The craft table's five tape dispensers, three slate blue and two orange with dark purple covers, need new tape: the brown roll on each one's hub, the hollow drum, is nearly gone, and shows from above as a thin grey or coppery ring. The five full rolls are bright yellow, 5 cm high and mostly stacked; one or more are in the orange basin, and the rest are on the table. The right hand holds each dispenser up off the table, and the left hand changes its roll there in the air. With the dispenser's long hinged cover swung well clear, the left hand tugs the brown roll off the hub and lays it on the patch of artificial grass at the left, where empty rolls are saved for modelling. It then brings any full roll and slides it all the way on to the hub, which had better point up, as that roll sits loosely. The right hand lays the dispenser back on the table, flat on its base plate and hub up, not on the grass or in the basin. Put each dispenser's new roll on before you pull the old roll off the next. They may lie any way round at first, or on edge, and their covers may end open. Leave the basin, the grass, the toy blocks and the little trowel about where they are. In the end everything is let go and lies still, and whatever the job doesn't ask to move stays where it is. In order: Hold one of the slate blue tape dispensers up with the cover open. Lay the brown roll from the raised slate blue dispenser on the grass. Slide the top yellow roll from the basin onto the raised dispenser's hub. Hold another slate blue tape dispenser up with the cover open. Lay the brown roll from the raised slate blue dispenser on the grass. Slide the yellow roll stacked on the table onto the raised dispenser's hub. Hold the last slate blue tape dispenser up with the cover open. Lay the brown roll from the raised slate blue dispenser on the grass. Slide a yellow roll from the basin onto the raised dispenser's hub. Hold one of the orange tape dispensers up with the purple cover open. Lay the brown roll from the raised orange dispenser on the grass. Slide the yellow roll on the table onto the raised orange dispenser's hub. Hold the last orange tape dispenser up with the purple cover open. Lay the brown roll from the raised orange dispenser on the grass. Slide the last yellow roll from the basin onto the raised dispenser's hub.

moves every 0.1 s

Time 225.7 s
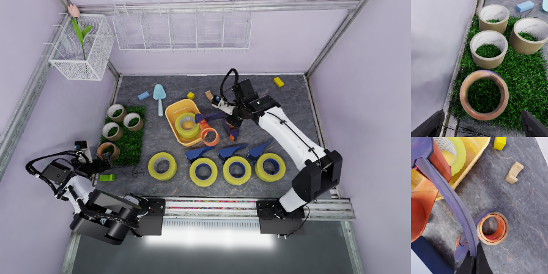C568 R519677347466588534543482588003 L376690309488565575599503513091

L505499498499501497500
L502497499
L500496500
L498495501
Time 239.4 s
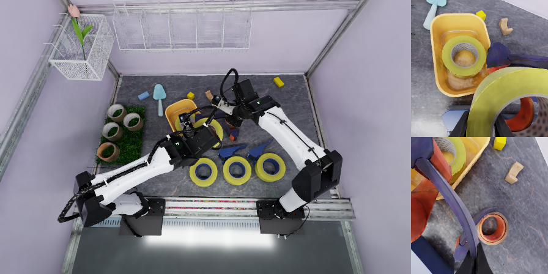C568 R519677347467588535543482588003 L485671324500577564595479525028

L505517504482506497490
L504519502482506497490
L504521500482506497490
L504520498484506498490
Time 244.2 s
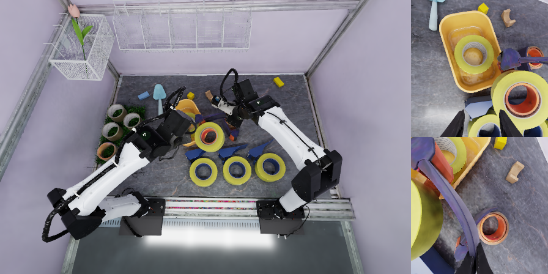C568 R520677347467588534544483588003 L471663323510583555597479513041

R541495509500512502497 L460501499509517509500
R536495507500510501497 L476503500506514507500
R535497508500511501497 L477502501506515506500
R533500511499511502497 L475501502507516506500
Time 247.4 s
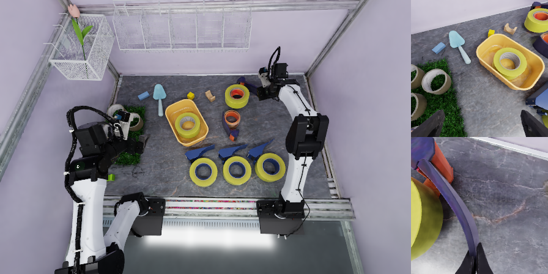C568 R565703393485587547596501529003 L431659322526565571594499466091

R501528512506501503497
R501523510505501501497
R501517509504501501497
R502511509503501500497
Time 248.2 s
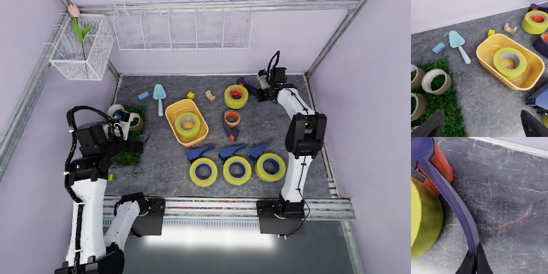C568 R565707396482584551596502529005 L431659322526565571594499466091

R502507503501501500521
R504507500500501498516
R507513492495501496500
R508516489494501495500
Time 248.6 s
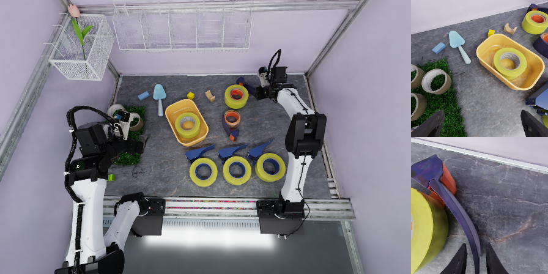C568 R564705399480580556595504530022 L431659322526565571594499466091

R508516489494501495500
R508501486494501496500
R507488485494501497500
R506475486496500498500
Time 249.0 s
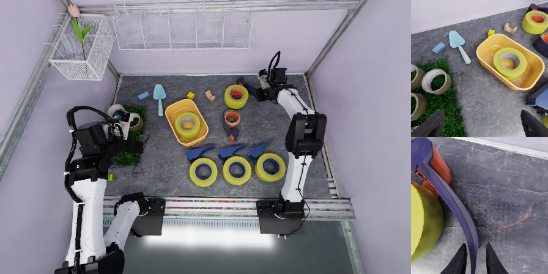C568 R565708395482584551596504528022 L431659322526565571594499466091

R504471491
R503461496503499498500
R502455500505499498500
R501454501506499499500
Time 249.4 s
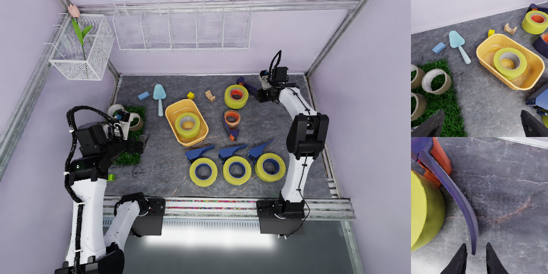C568 R566705393483586548596504527022 L431659322526565571594499466091

R501456501506499499500
R501460500505499499500
R501464500504499499500
R502465500504499499500
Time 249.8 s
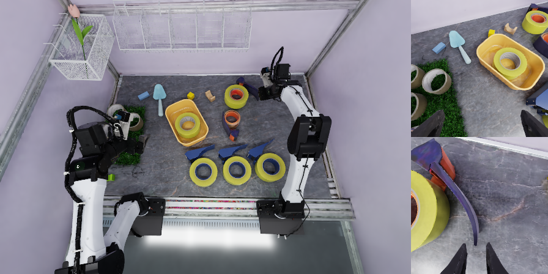C568 R566701392483586548596504528022 L431659322526565571594499466091

R502465499505499499500
R502464499505499499500
R501466501505499499500
R500469501505499499500
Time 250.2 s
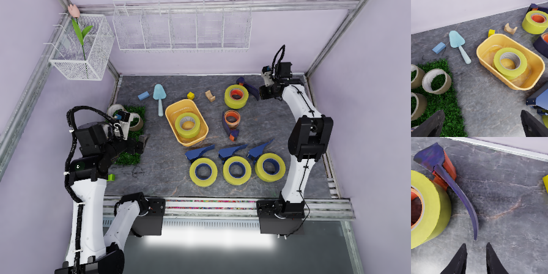C568 R567698392483586548596504527022 L431659322526565571594499466091

R500472502505499499500
R500474502505499499500
R500474502505499499500
R500474502505499499500
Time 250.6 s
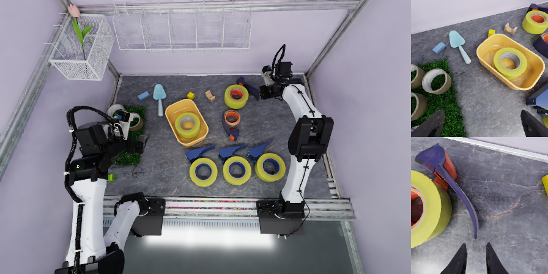C568 R567697392483586548596503528022 L431659322526565571594499466091

R500475503505499499500
R500481503504499500500
R500492501
R500503499
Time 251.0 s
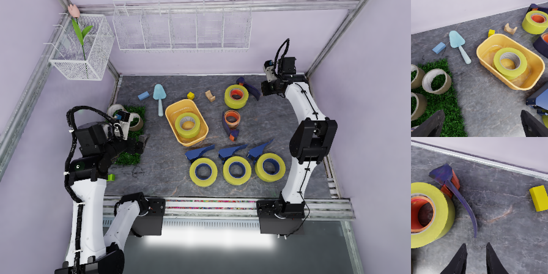C568 R567690393483583553596501529022 L431659322526565571594499466091

R500508498
R499507498
R499507499
R499507499
R499507499
R500506499
R500506499
R499506499
R499506499
R499506499
R499506499
R493506492498492497509
R487507485497485495509
R481506480496478492505
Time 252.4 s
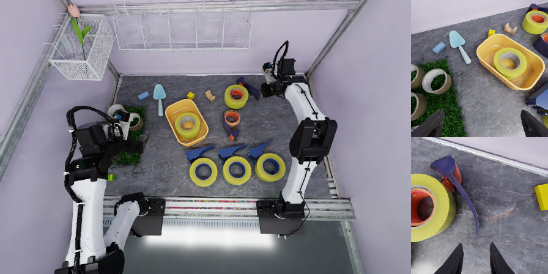C568 R566692390482585549594500535030 L431658322526565571594499466091

R479502477496474491500
R476498476497472491500
R472496475497470491500
R471494475498469491500
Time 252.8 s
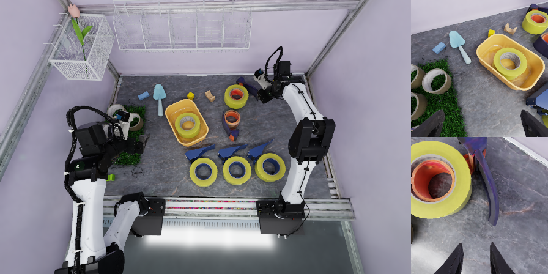C568 R562695384478590539582496557030 L431658322526565571594499466091

R472492475498469491500
R473489475499469492500
R474487476499469492500
R474487477499469492500
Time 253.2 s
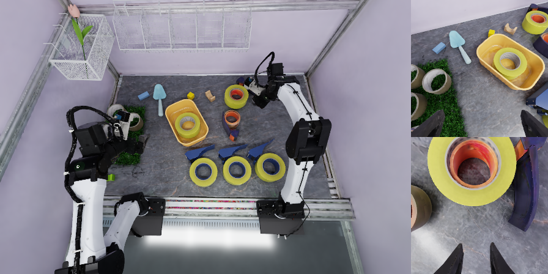C568 R555697376476593527562493578030 L431658322526565571594499466091

R474487477499470492500
R474490476499470492500
R475494474497470492500
R477495474497470491500
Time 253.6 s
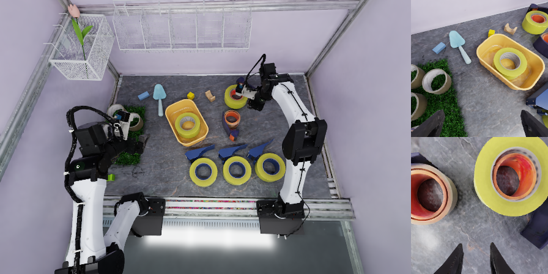C568 R548695370475595518537492592030 L431658322526565571594499466091

R478495475497470490500
R479500474496470490500
R481503472495470489500
R482504472495471488500
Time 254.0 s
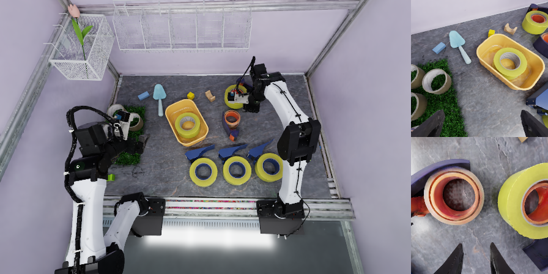C568 R542694364478597509509493599030 L431658322526565571594499466091

R483502472495471488500
R484501474496472489500
R487500477496475490500
R491501479496479491500
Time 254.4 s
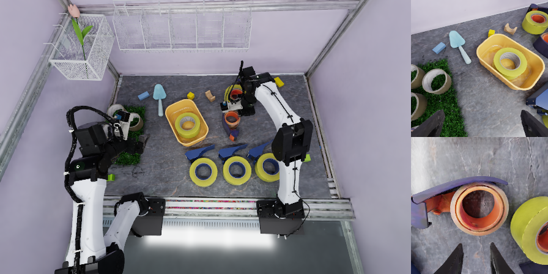C568 R536695358484599502483495599030 L431658322526565571594499466091

R496500485497485492500
R497500487497488493500
R497499488497489494500
R495499488497489494500
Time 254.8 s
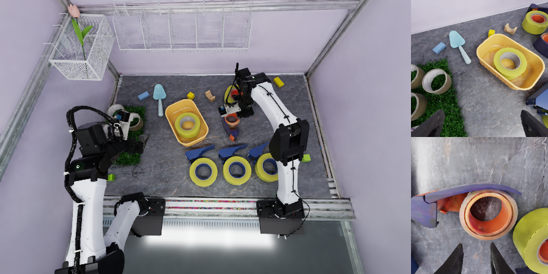C568 R535695356488599499473498596030 L431658322526565571594499466091

R494500487497489494500
R494500487497489494500
R494500487497489494500
R497499489498491495500
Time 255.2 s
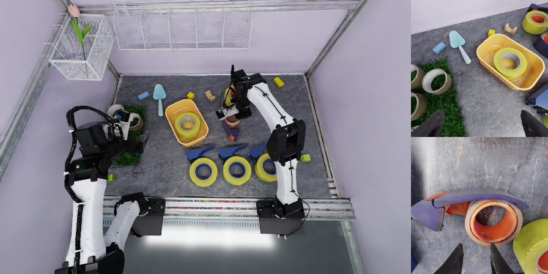C568 R532695354490599497464500593030 L431658322526565571594499466091

R499499491498494495500
R501498493498496496500
R501498494498497496500
R501498494498498497500
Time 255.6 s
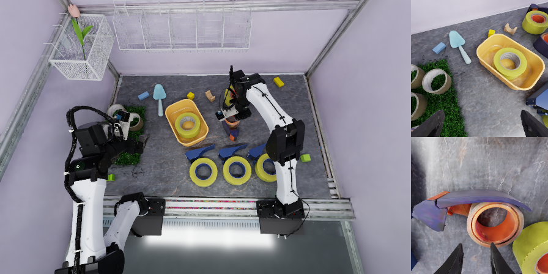C568 R532695354492600496462500592030 L431658322526565571594499466091

R500498494498498497500
R500499494498498497500
R500500496
R501500498
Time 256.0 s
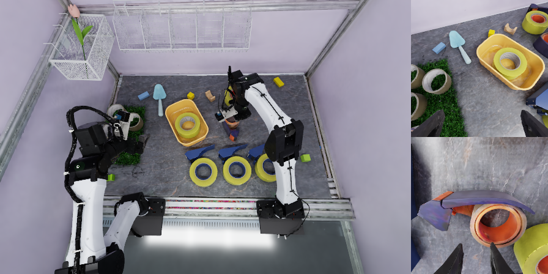C568 R532695352494600495460503592030 L431658322526565571594499466091

hold
hold
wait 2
R500507500501500501500
R500515499502499501500
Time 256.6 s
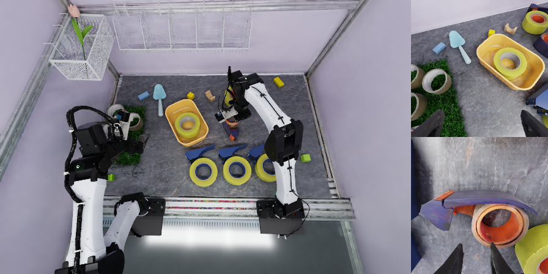C568 R533696352495600493460504591030 L431658322526565571594499466091

R500522498
R499519501503499501500
R496510507506499503500
R496501508507499503500
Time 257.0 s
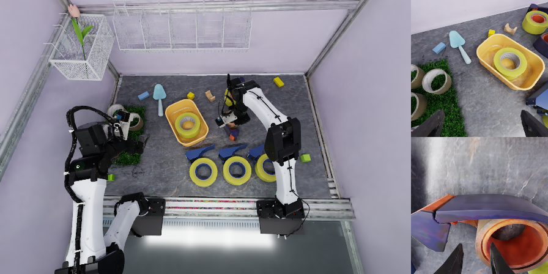C568 R533705350496600491459507591030 L431658322526565571594499466091

R497501505506500503500
R497500504505500502500
R497500504504500502500
R497499504505500502500
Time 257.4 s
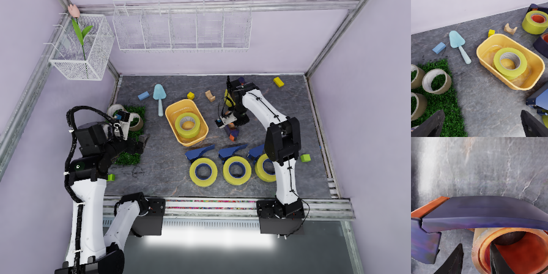C568 R533708351496600492459505591030 L431658322526565571594499466091

R498501503504500502500
R498503501503500502500
R498499502503500502500
R498497502503500502500
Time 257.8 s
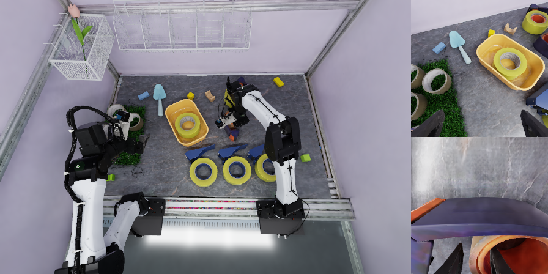C568 R533710351496600493459505591030 L431658322526565571594499466091

R498496501503500502500
R498496500503500502500
R498496500
R498494501
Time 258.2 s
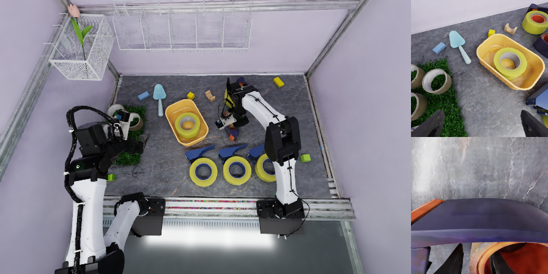C568 R533711351496600493459505591030 L431658322526565571594499466091

R498492502503500502500
R498491502503500502500
R498493501
R499496500
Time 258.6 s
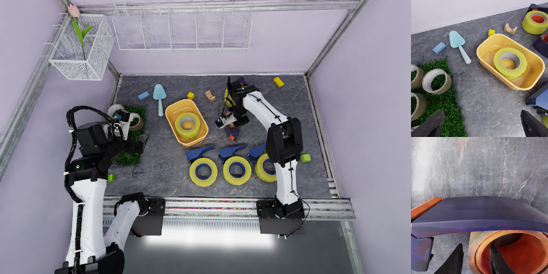C568 R533708352494600496459501591030 L431658322526565571594499466091

R499500499
R500502498
R499502498
R499502498
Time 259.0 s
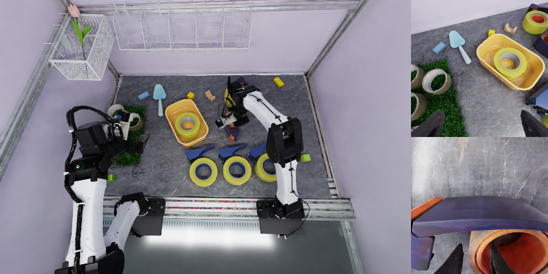C568 R533708352494600496459501591030 L431658322526565571594499466091

hold
hold
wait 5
R501501500499500499469
R501501500499500499469
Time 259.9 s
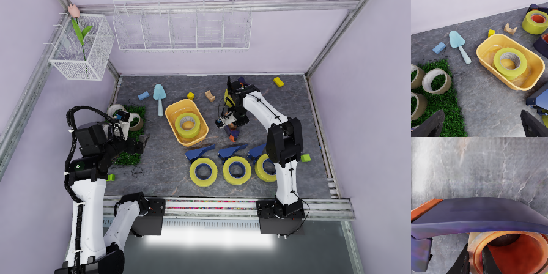C568 R532708352494600496459501591014 L431658322526565571594499466091

R501501500499500499486
R501502501500500499487
R501502501500500499487
R501478501
R501453501
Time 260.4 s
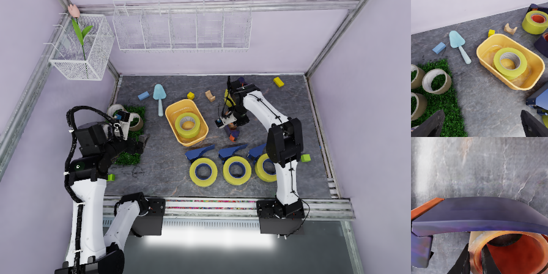C568 R532705352494600496459501591013 L431658322526565571594499466091

R499450501500509499490
R499460497499517498490
R502483490495524496490
R502494489494528496490
